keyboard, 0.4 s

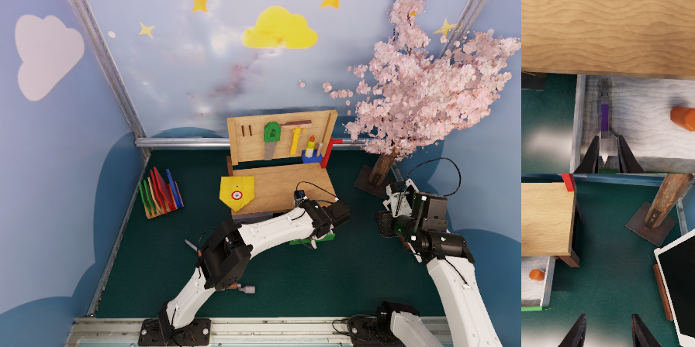R 378 677 394, -6 70 71, 100 0 8, 43. L 139 783 413, -8 87 49, 98 -1 18, 18. Camera 897, 1 77 63, 100 -1 0

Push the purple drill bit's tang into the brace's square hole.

L> a1 f12 w7
